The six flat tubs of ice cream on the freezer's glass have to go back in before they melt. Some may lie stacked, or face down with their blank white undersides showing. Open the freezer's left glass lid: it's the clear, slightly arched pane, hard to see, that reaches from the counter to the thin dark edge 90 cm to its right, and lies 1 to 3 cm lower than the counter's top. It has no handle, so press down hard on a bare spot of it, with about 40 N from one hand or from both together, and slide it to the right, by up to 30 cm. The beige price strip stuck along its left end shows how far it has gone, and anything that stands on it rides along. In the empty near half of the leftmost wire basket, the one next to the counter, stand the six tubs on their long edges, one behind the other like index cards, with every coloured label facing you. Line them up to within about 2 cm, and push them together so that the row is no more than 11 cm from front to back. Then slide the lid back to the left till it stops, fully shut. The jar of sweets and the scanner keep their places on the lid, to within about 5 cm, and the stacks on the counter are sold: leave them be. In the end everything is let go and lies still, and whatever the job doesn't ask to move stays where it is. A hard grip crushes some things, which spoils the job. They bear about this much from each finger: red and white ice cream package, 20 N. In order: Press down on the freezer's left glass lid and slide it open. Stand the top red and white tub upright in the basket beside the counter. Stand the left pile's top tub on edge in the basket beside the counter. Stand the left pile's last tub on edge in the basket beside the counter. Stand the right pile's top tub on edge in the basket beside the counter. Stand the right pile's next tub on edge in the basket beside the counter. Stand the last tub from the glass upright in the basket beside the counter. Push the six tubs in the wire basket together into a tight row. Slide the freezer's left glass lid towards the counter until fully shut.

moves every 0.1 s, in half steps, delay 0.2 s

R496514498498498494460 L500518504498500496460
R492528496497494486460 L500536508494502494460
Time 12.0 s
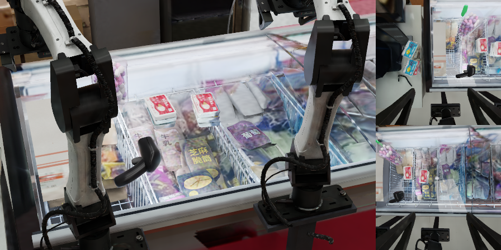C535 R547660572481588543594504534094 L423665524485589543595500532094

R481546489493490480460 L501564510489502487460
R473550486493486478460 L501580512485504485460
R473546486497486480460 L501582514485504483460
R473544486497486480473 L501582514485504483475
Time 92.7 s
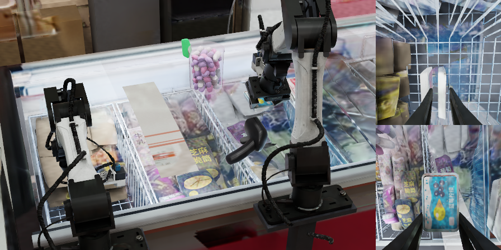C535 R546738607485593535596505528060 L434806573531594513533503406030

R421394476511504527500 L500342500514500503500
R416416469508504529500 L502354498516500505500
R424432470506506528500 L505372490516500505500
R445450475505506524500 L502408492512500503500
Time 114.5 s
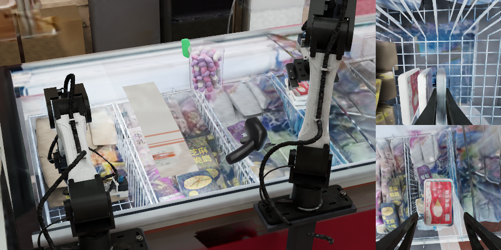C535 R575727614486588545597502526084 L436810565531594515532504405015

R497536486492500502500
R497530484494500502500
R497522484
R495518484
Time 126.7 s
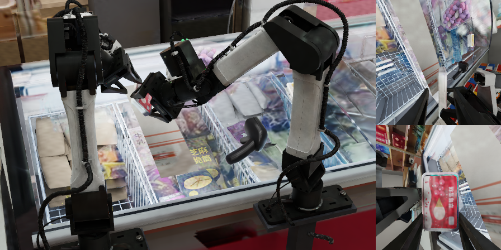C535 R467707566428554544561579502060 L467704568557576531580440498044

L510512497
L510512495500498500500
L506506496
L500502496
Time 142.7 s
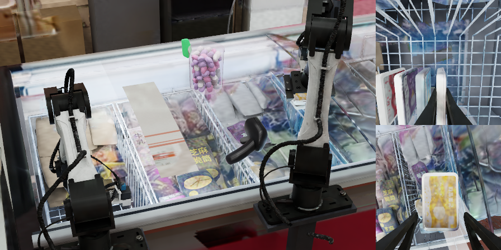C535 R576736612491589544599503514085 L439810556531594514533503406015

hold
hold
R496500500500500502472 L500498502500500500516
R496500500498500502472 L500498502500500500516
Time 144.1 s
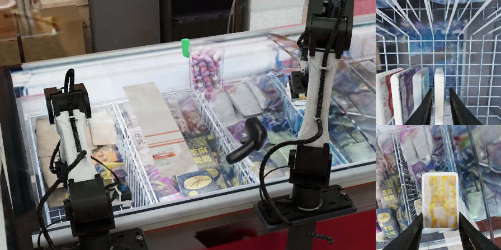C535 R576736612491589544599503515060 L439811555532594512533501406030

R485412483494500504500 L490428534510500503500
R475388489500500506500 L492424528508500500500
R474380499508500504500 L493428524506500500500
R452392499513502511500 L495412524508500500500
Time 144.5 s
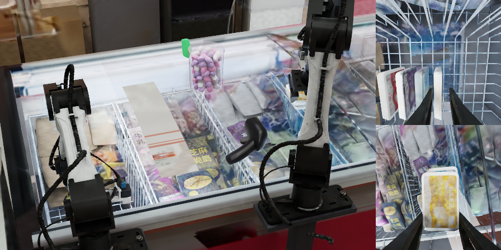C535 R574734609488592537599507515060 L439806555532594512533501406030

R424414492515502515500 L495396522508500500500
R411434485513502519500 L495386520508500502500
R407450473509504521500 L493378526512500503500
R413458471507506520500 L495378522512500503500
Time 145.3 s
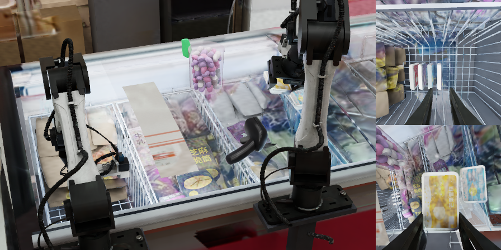C535 R555721603475589539597521514060 L439783555531594514533504406030

R421454482513506519500 L500386500508500502500
R435454488513504517500 L498400508510500503500
R434450490515506517500 L500400508510498501500
R432452490515508519500 L504400500506498498500
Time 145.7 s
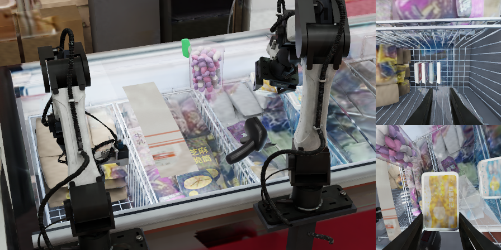C535 R547720599471587539596527512060 L439773554531594515533504406030

R421452482515508521500 L508390494504496498500
R434454490515506517500 L506402498506496498500
R432450492517506519500 L510400503504490496500
R428450490517508521500 L512400501502486492500
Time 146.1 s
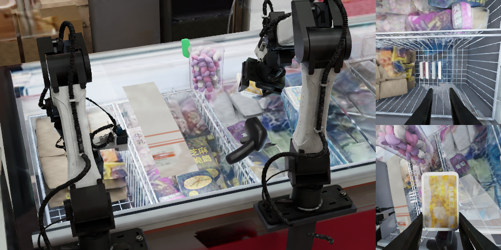C535 R535719594464585539593535511060 L439759554530594518533507406030

R417450483517508523500 L516394501501484490500
R411448481517508525500 L517386515503478486500
R411446485517510527500 L519384527505474484500
R415446487517512527500 L520386533505470482500
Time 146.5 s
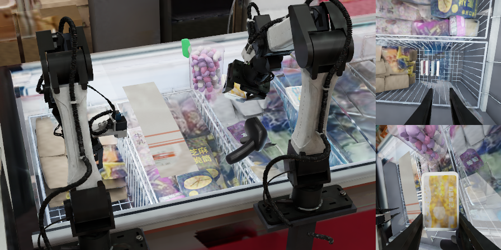C535 R526717591458582539591541510060 L440750552530594517538504407030

R415446487517512527500 L524398531501468480500
R416444489519514527500 L526406531501468478500
R416444489519514527500 L528412532501468478500
R418442491518516529500 L532414530499468478500
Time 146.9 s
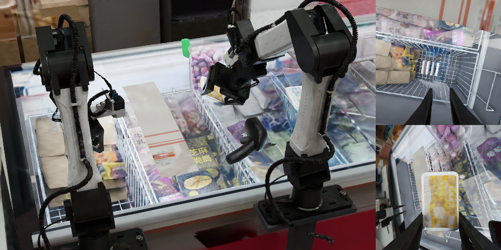C535 R509716584448576539585552509060 L441739554533592518551498414030

R416438491518516529500 L532412532499468478500
R418438491518518531500 L532410534501468478500
R416438491518518531500 L530410532501468478500
R416440489516518533500 L530412530501468478500
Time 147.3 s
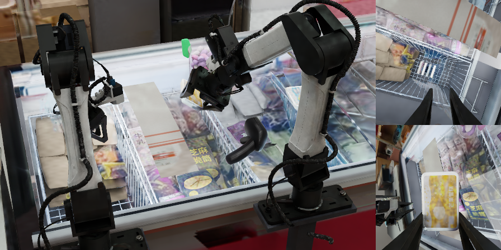C535 R496714578442571539579561507060 L444733556538591518564489424030

R416444489514516533500 L530410530501468478500
R419454485510516531500 L532408532501466478500
R421470480505514526500 L532406530501466478500
R425478476503512524500 L530408530501468478500
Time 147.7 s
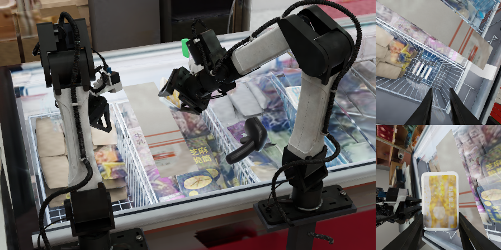C535 R483710572434563541571570507060 L447728558542589518574478436030

R431476478503512522500 L532402532499464476500
R433470484503512522500 L534398534498460472500
R454464499507512520500 L538394534496456470500
R469458512509512519500 L540392532494454470500
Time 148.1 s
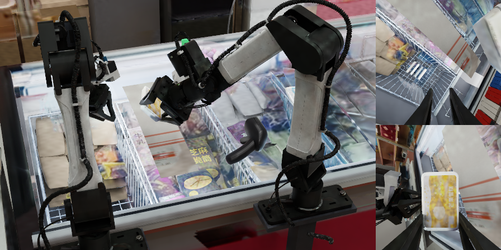C535 R472712565431561538567574503060 L450722560546587520581468451030

R479450523513512517500 L540392530494454470500
R483450523515510515500 L538392530496456472500
R485452521515510513500 L531402526501466476500
R485454521513508511500 L527408526503470480500
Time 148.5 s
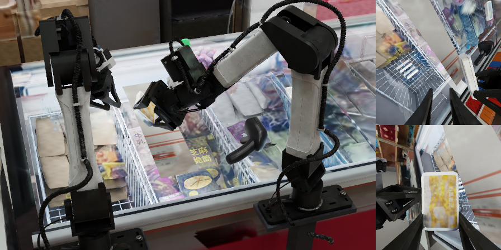C535 R469714563430560537565576500060 L454715563551583522585455474030

R485458517511506511500 L525414523505474482500
R487462513510504509500 L525416523507476484500
R490468507508502508500 L525416521509480486500
R494478504506500504500 L521418521513486489500
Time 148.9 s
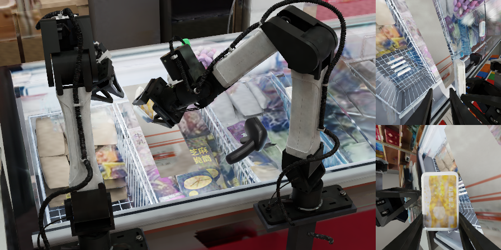C535 R468711565429557542563578500060 L457710564553581524585447492030

R498486500 L519418521513486489500
R500488500 L521418521513484489500
R500490500 L521418519511484489500
R500492498 L521422517515490491500
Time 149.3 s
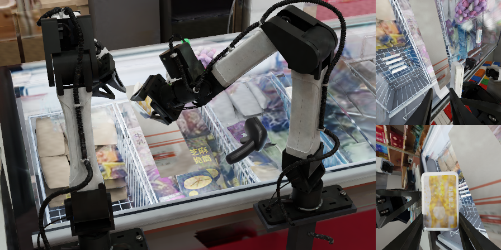C535 R468709566429555544562579501060 L458707565554581525583444503030

R500496498 L517426517518494493500
L515432515520498495500
L513434515520500495500
R500504498 L513434515522502495500
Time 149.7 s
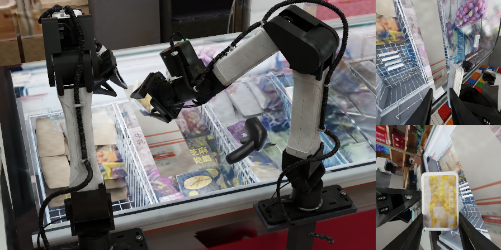C535 R467707566428554544561579502060 L459706566554580526581442509030

R500504498 L513436515522502497500
R500504498 L511440515520502497500
R500504498 L509458513516502499500
R500504498 L504482508508500498500
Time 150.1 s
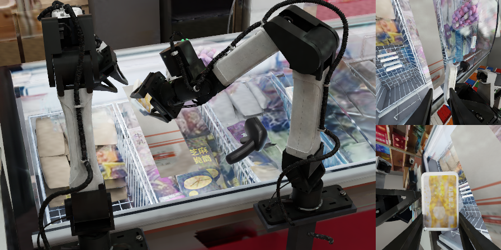C535 R467707566428554544561579502060 L460701566555578529580441508030

R502504498 L500504504
R502506498 L498510504
R502506498 L498510504
R502506498 L498510502
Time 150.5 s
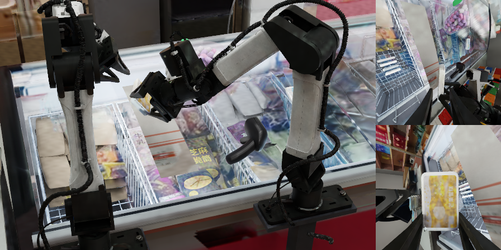C535 R467707566428553544561579503060 L461696567556576533580440504030

R502506498 L498510500
R502504498 L498512498
R502506498 L498512498
R502504498 L500512498
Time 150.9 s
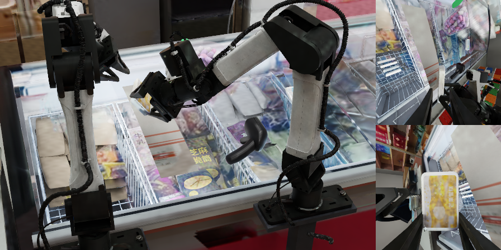C535 R467707566428553544561579503060 L461696568556576534580440504030

R500504498 L500510498
R500504498 L500510498
L498508498
L500508498
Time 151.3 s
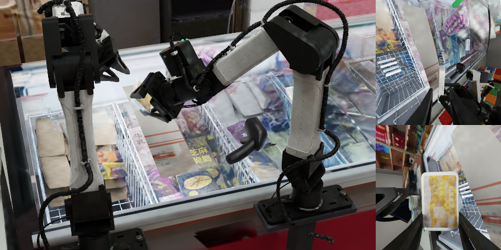C535 R467707566428554544561579503060 L461696568556576534580440504030

L498506500
L498506500
L498506500
L498504500
L506514500500502500514
L514520499500502500514
L522528499502504500508
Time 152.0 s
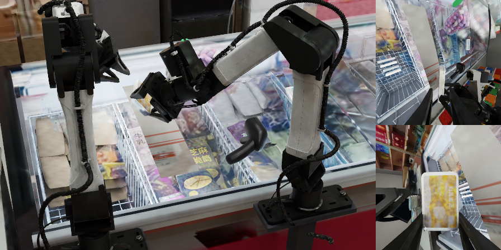C535 R467707566428554544561579503060 L461697568556576533580440504033

L528528502504504500500
L520514505506504500500
L516508509508502502500
L513504511510502503500
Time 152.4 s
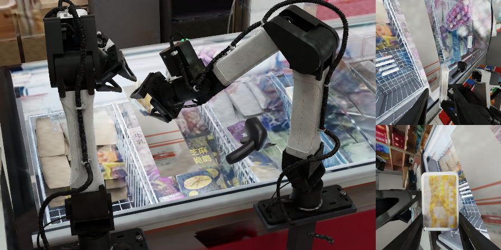C535 R467707566428554544561579503060 L465702566557576530579439504044

L516506507510502503500
L514502505508502502500
L512498507510500503500
L510496509510500503500
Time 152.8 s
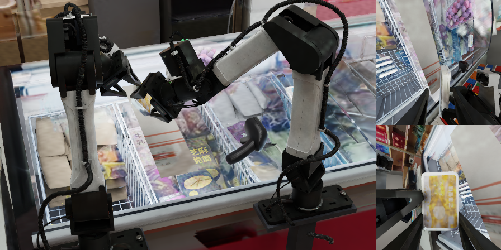C535 R467707566428554544561579503060 L467706566557576530579439502044

L512496507510500503500
L512492507510500503500
L506486506510500503500
L502484506508500502500
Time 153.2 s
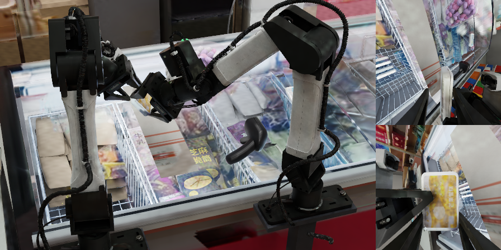C535 R467707566428554544561579503060 L469708566558576531579439501044

L502480504508500502500
L502480504508500502500
L502480504508500502500
L502482502508500502500
L500482502508500502500
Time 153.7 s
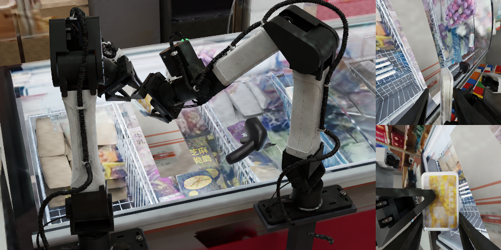C535 R467707566429554544562579502060 L469709567558575531579439501044

L500482502506500502500
L498482502
L498488502
L498494502
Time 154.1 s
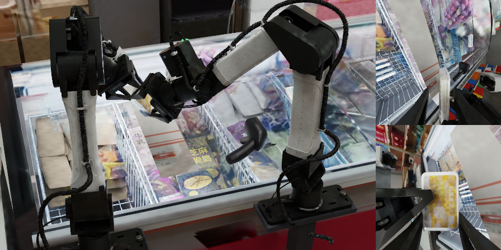C535 R467707566429554544562579502060 L470708567558575533579439500044

L498496502
hold
L500496502
hold
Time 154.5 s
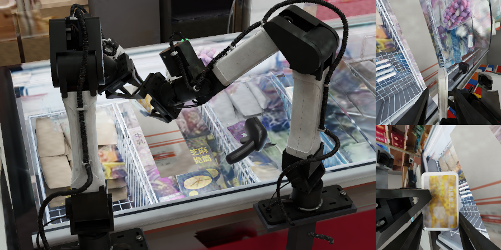C535 R467707566429554544562579502060 L470707567557575533580440499044

hold
hold
L500496502
hold
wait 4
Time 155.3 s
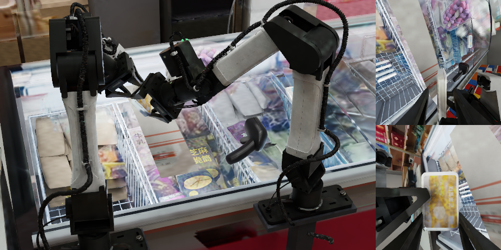C535 R467707566429554544562579502060 L469706568557575534580440499044

L500502498500500500468
L500502498500500500468
L500500498500500500484
hold
hold
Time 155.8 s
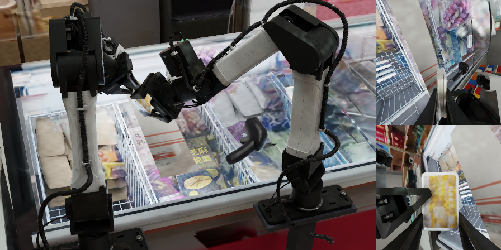C535 R467707566428554544561579503060 L470706567557575534580440499015

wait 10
R502500500500500500526
R502500500500500500526
R502502500498500500516
L502506496
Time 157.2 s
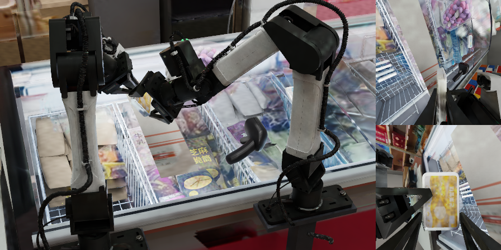C535 R467707566428554544561579503077 L469706568557575534580440499015

L502506496
L502506496
R521500487496500496500 L502506496
R538500472492500492500 L502506496
R564494461491498487500 L499510488496506502500
R589488455489494483500 L493514482496512504500
R582502458487494481500 L493512486498512506500
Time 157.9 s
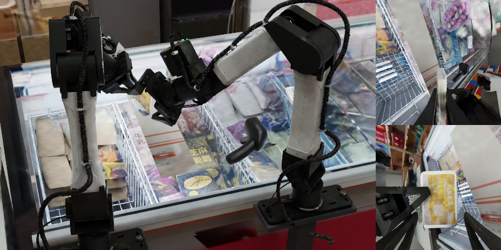C535 R468706565428554544561579502085 L469706568556575534580440499015

R591520479487492475500 L483514489503518510500
R601538490486490467500 L476516493507524514500
R597546491486490467500 L474516499509522515500
R597538493490488467500 L468516502511524517500
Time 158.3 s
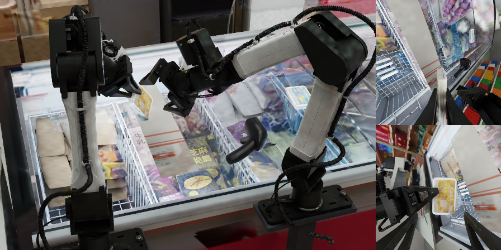C535 R477699563428554543561579503085 L469707564557577529581442494015

R594534497492484467500 L460518508513526519500
R596530503492486467500 L455520510513526521500
R596522509494486470500 L455526510513528523500
R590510511498484472500 L456528506513528523500
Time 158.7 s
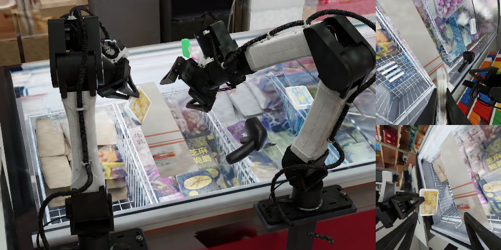C535 R488701567433561541568573502085 L468708562556578526583447482015

R587498517499484474500 L456526506513528523500
R585496519501484474500 L456526506513528521500
R585500517499484474500 L456524508513530521500
R585506517500484472500 L456526508513530523500
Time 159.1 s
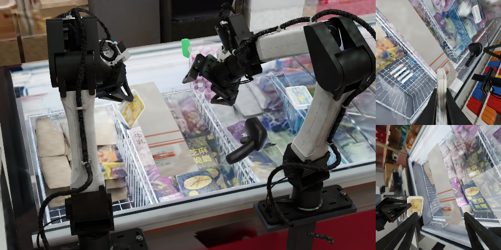C535 R503703575441569541577564503085 L463710561552582524583457465015

R558514499495484478500 L464522508509522517500
R556524501493484478500 L462522506509520517500
R562528503491484475500 L460524506509522519500
R581526519493488474500 L456526506511524521500
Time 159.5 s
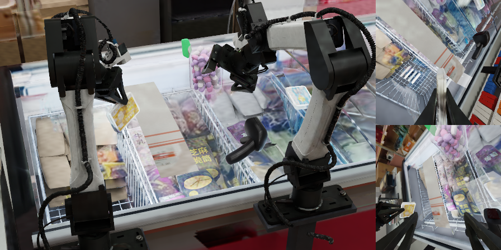C535 R514700582446572544582556508085 L459711561549584523580466451015

R562520507493490480500 L464524508507518516500
R558522505493488480500 L464524506507520516500
R560526505491486477500 L462526504507522516500
R577528518493488476500 L456528504507524518500
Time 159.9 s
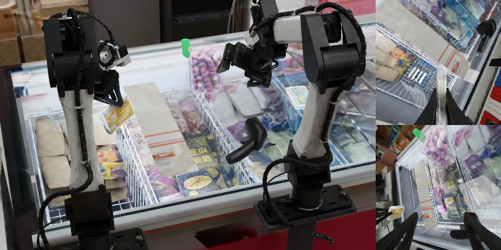C535 R524702587452575545587549510085 L456712561546586523577474442015

R558526507491490481500 L460526504505518516500
R558526503491488479500 L462528504505520516500
R560528505491488479500 L462526502507522518500
R577532516493490476500 L458528502507524520500
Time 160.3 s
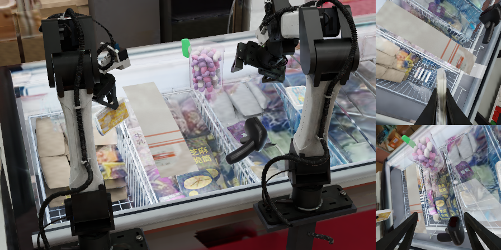C535 R534704593459579546591540513085 L452714560543587523571483432015

R560530505491492479500 L462528502505518516500
R560532505491490479500 L460528502505520516500
R566534510491490477500 L460530502507522518500
R581538519493492476500 L456532502509524521500
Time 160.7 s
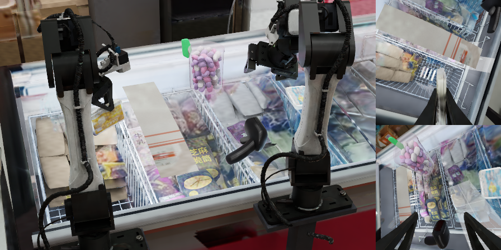C535 R543707598464581547593532516085 L449715561540589523564491424015

R564534508491494479500 L462532502505518516500
R562534507491492477500 L460536504507518518500
R565530516495492478500 L458540506511522521500
R581534524495492476500 L456544506515524523500
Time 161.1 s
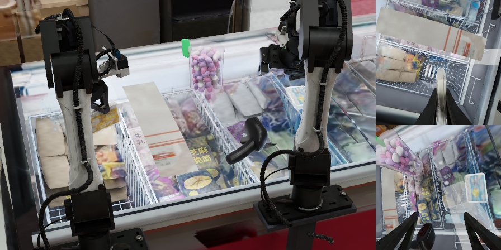C535 R553711603471584546596524517085 L446716560536590523556499417015

R589540527493492474500 L456556502515526523500
R589542527493492474500 L456564502517526521500
R573534522495490478500 L460560502517522519500
R565532516495490480500 L466568500515518517500
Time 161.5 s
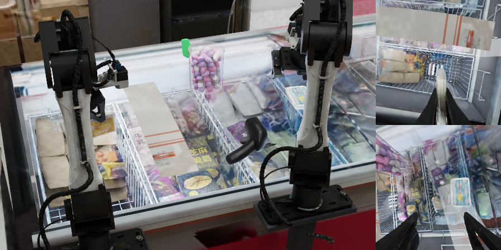C535 R564716608478586546597514519085 L443722559533592523545506411015

R559530513495490482500 L472576496513514515500
R544524506495492486500 L474560503509510513500
R528520498493496490500 L476566501507506510500
R515514491492496494500 L478574501506504508500
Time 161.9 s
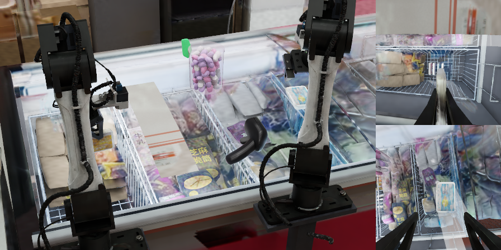C535 R573719613484587546597506523085 L442732555531592522535511407015

R509510490492498496500 L480574495502502506500
R509512488492498498500 L483586487
R509514488492498498500 L483592489498498506500
R507514486492500498500 L482580491
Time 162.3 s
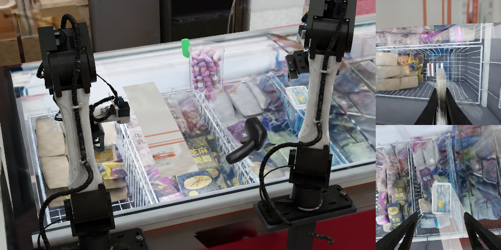C535 R574720614486587547597503524085 L442740553531592523532513406015

R505512486492500500500 L485586489498496504500
R503508488492500500500 L485590487498496504500
R501506488494500502500 L484578491
R499506490494500502500 L487586487
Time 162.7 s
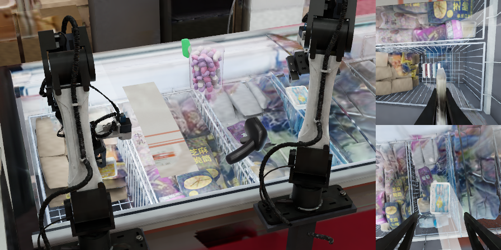C535 R575721614487588546597502525085 L443750550531592522532512406015

R498504492 L487590489498498504500
R496502494 L486580491
R498500498 L487588489
L486590491
